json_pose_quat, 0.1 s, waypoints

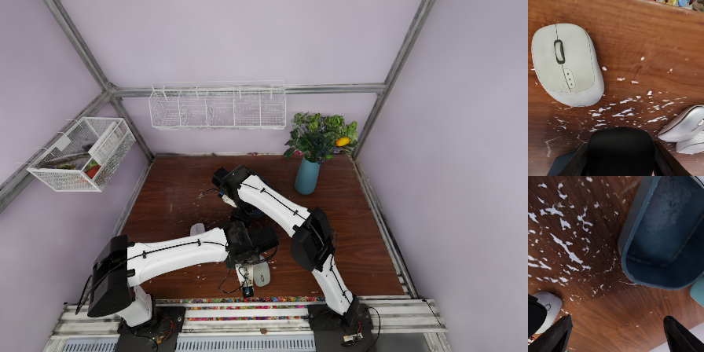R 315 -16 140, 18 -16 -97, 86 -45 23, 83. L 164 12 99, 19 6 -98, -19 98 3, 55. Camera -46 -59 798, 63 0 -78, -1 -100 0
{"right": {"position": [0.315, -0.016, 0.140], "rotation": [0.115, 0.851, 0.511, 0.036], "gripper": 0.083}, "left": {"position": [0.164, 0.012, 0.099], "rotation": [0.099, -0.091, 0.991, 0.023], "gripper": 0.055}}

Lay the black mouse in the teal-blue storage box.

{"right": {"position": [0.291, -0.020, 0.154], "rotation": [0.087, 0.894, 0.438, 0.029], "gripper": 0.084}, "left": {"position": [0.166, 0.003, 0.110], "rotation": [0.106, -0.069, 0.992, 0.014], "gripper": 0.036}}
